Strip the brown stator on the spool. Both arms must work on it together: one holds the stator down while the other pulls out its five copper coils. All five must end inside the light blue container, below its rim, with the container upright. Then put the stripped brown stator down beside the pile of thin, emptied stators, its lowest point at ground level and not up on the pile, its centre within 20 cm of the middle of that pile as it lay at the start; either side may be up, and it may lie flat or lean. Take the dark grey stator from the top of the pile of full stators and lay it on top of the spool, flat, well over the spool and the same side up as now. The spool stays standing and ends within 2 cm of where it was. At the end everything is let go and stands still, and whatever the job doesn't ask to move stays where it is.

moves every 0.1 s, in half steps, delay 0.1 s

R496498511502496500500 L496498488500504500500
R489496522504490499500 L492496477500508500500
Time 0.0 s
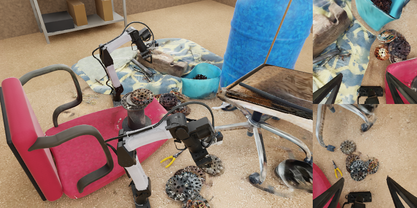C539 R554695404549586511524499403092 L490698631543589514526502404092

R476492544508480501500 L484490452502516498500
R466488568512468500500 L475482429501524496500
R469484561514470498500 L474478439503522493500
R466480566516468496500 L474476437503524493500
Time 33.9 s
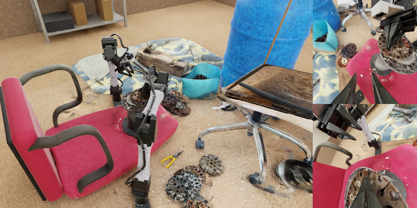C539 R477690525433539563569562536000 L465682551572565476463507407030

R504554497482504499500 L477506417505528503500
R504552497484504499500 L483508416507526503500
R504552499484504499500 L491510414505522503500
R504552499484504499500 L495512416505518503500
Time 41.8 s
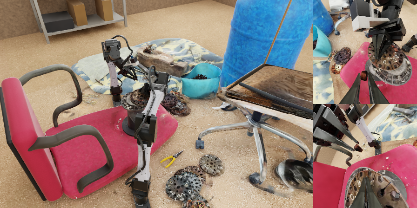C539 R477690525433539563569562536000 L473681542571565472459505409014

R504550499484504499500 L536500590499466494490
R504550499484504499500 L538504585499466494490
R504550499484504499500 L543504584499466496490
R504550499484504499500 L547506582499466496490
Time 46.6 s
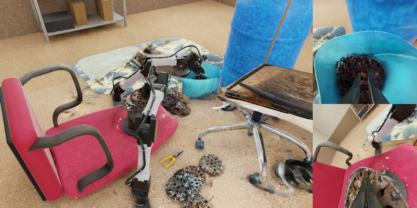C539 R477690525433539563569562536000 L595725631575556535541502409014

R504550499484504499500 L512582502495502509490
R504550499484504499500 L510572502495502507490
R504550499484504499500 L507556503495502507490
R504550499484504499500 L505552503495500507490
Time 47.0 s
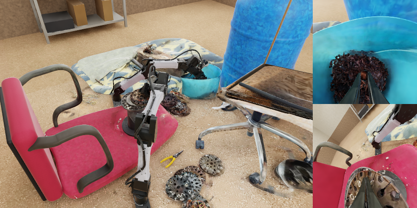C539 R477690525433539563569562536000 L597735631573559534541502409014

R504550499484504499500 L506552501495500507490
R504550499484504499500 L506538501
R504550499484504499500 L506524501
R504550499484504499500 L506516501
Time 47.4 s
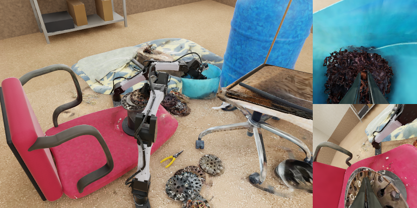C539 R477690525433539563569562536000 L597742631570563533540503409014

R504550499484504499500 L507520503496500501490
R504550499484504499500 L504528501
R504550499484504499500 L502526502
R504550499484504499500 L502518502
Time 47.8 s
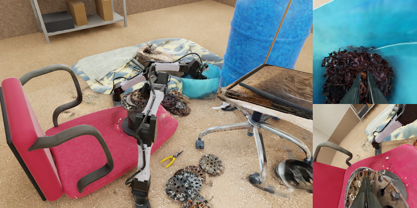C539 R477690525433539563569562536000 L598743631570563533540503408014

R504550499484504499500 L502510500
R504550499484504499500 L502510500
R504550499484504499500 L502510502
R504550499484504499500 L502510502
R504550499484504499500 L502510502
R504550499484504499500 L502510502
R504550499484504499500 L502510500
R504548499484504499500 L502508500
R504550499484504499500 L502510500
R504548499486504498500 L502510500
R504550499484504499500 L502510500
R502550500484504499500 L502510500
R504550499484504499500 L502510500
R504550499484504499500 L502510500
R504550499484504499500 L502510500
R504550499484504499500 L502510500
R504550499484504499500 L502510500
R504550499486504498500 L502508502
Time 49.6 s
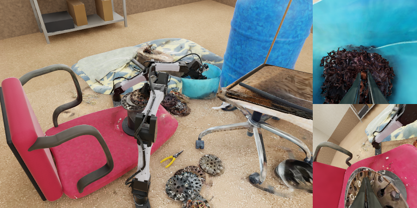C539 R477690525433539563569562536000 L598744631570563533540503408014

R504550499484504499500 L500506502
R504550499484504499500
R504550499484504499500
R504550499484504499500
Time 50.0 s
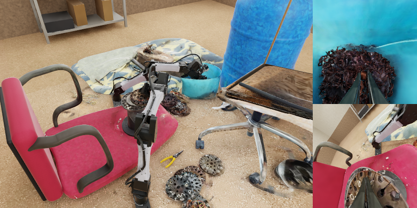C539 R477690525433539563569562536000 L598745631570564532540502408014

R504550499484504499500 L502498500500500498517
R504550499484504499500 L502498500500500498517
R504550499484504499500 L500500500500500500513
R504550499484504499500
R504550499484504499500
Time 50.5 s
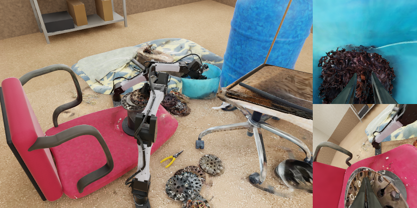C539 R477690525433539563569562536000 L598745631571563532540502408030

R504550499484504499500
R504550499484504499500 L496486499
R504548499484504499500 L494470499502500498500
R504550499484504499500 L491426495505500491500
R504550499484504499500 L487384494506500485500
